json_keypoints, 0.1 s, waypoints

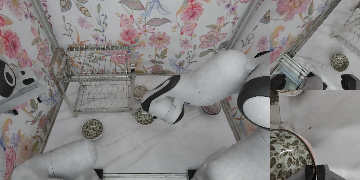R 313 -58 111, 5 33 -94, -6 -94 -33, 5. L 201 470 386, 0 0 -100, 64 -77 0, 78. Camera -129 54 880, 64 0 -77, 0 -100 0
{"right": {"points": [306.8, -96.9, 224.3, 313.7, -46.1, 115.1, 312.1, -69.3, 106.9]}, "left": {"points": [200.3, 469.7, 505.9, 232.0, 432.0, 386.0, 169.2, 507.2, 385.8]}}

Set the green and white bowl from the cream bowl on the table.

{"right": {"points": [274.5, -45.7, 224.6, 283.7, 1.7, 114.2, 282.0, -17.2, 107.8]}, "left": {"points": [200.8, 470.0, 505.9, 231.8, 432.2, 385.9, 170.1, 508.3, 385.9]}}
